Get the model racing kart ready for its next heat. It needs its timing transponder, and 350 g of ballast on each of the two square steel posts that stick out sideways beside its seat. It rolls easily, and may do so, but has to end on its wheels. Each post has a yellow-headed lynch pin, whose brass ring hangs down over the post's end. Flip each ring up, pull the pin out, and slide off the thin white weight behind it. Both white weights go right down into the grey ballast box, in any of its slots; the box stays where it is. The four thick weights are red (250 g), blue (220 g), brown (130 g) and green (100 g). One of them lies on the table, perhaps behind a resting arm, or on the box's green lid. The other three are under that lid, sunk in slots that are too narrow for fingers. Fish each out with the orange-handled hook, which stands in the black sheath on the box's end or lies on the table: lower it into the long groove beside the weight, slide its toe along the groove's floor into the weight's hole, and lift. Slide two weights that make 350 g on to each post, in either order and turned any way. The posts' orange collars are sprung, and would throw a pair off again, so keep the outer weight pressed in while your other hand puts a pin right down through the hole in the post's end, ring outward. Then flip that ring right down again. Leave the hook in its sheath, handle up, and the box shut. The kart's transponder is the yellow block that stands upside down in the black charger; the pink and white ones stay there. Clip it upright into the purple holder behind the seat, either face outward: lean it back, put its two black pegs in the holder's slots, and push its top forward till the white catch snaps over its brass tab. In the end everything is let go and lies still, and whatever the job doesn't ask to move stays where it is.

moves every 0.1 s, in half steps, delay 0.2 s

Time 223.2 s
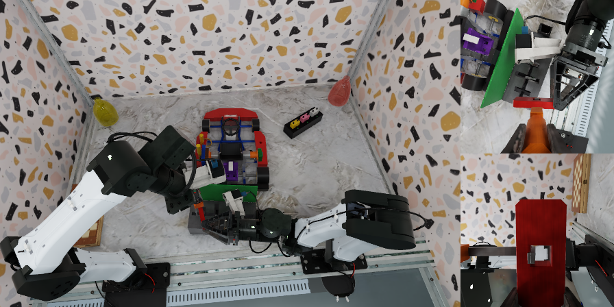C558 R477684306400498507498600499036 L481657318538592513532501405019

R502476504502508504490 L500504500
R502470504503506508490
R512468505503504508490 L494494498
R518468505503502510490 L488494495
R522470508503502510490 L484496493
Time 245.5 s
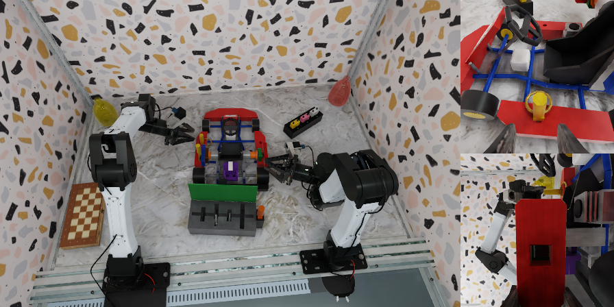C558 R525700365405502531502600499036 L466704400586550508509499400037

R494498502 L526516502
R494498502 L524512504
R492498499 L522506506
R494498500 L514504505
R492498499 L514502505
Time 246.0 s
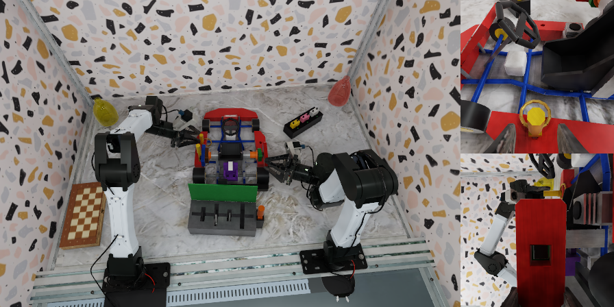C558 R525700365405502532502600499036 L470707400587549506509497400038

R492498499 L516502505
R492498499 L516502503
R494498500 L514500503
R494498500 L508498503
R494498500 L504494504
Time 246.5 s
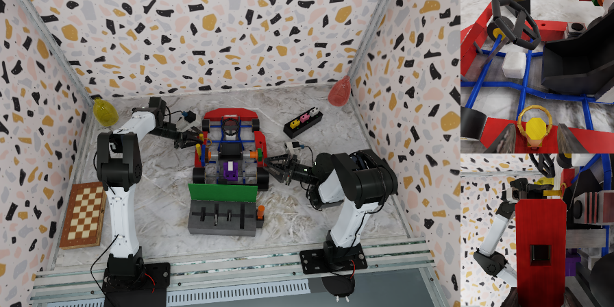C558 R524700365405502532502600499036 L473709400587549506509497400038

R496498500 L502494504
L502494504
L502494504
L502494504
L502494502
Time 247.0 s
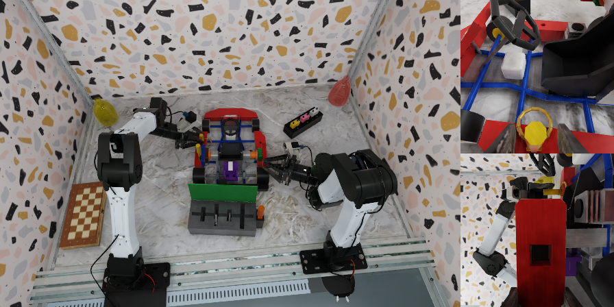C558 R523700365405502531502600499036 L473709400587549506509496400038

L502492502
L500492502
L498490502
L500490502
L500490502
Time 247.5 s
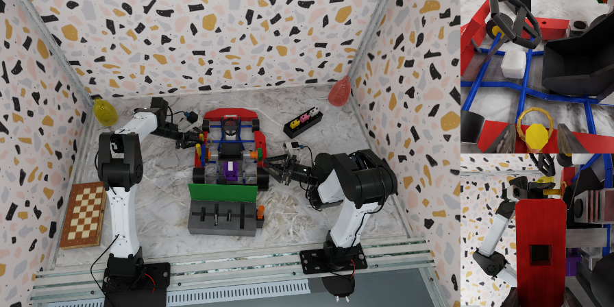C558 R523700365405502531502600499036 L474710400586551506510496401038

R502500500 L500490502
L500492502
R506500500 L500494500
R508500499
R506500498
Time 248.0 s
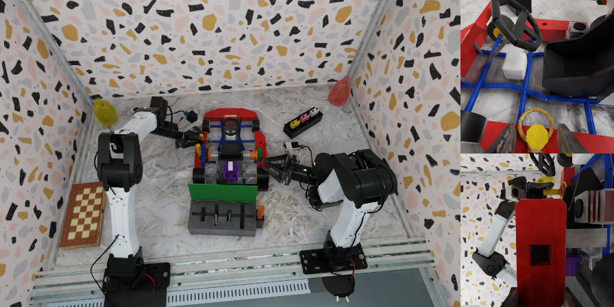C558 R523700365405502531502600499036 L474709400586551507510497400038

R504500498
R504500498
R504502498
R504502498
R504502498
R502502496
R500502496
R500502496
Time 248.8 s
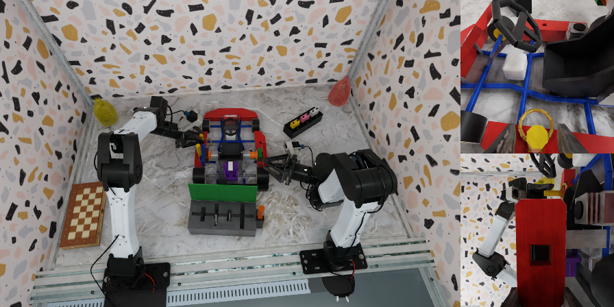C558 R524700365405502532502600500036 L474708400586551507510498400038

hold
hold
hold
R498502498
R496502500
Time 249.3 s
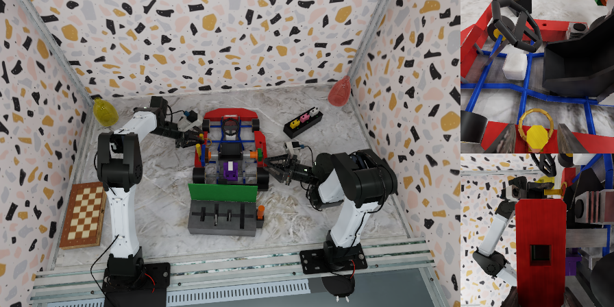C558 R524700365405502531502600500036 L474708400586551507510498400038

R494502500
R492502499
R494500502
R494500502
R494500502
R494500502
R496500502
R496500502
R496500502
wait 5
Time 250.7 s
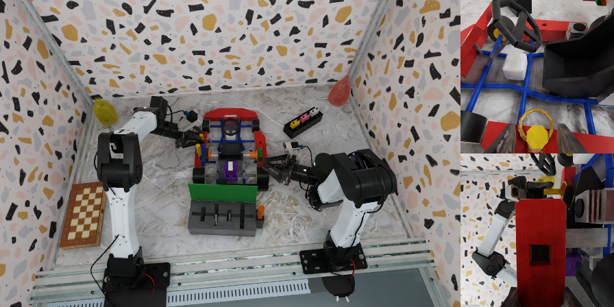C558 R523700365405502531502600500036 L474708400586551507510498400038

hold
R496500500 L500500500500500500491
R492500499 L500500500500500500491
R488500497 L500500500500500500482
R486502497 L500500500500500500482
R490502499 L500500500500500500485
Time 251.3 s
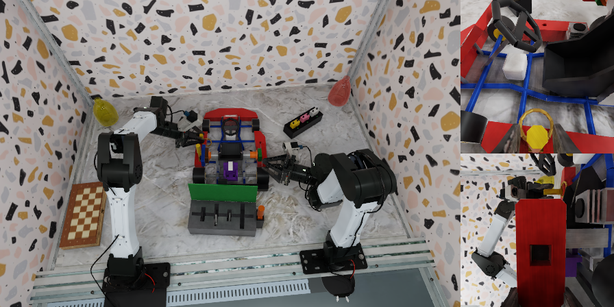C558 R523700365405502531502600499036 L474708400586551507510498400030

R492502497 L500500500500500500489
R492502495 L500500498498500500490
R492500493 L500500498498500500494
R492500493 L500500498498500500494
R492500493 L500500498498500500494
